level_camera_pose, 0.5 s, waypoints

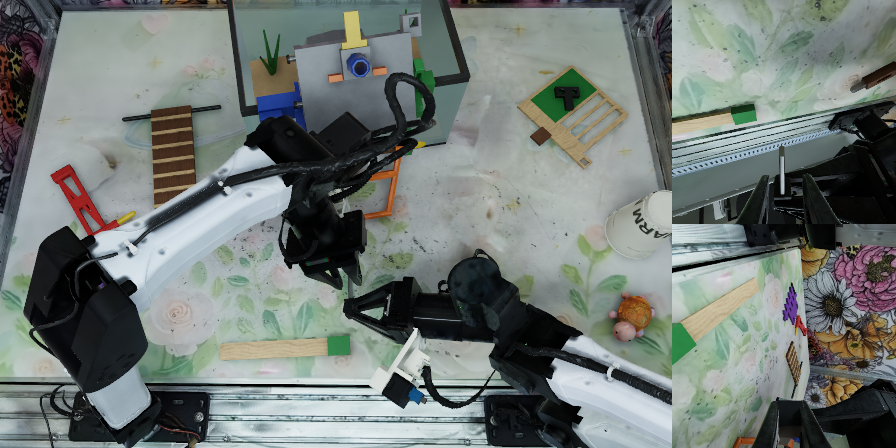R 15 713 138, -93 35 13, -33 -93 16, 15. L 4 706 180, 34 85 -41, 94 -32 11, 25. Camera 844, -1 94 34, 100 2 0
R504678284407535513467407516015 L501677295534585459594468511025

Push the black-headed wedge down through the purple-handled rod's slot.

R504679284408536513467407516000 L499672297534585458594468511026
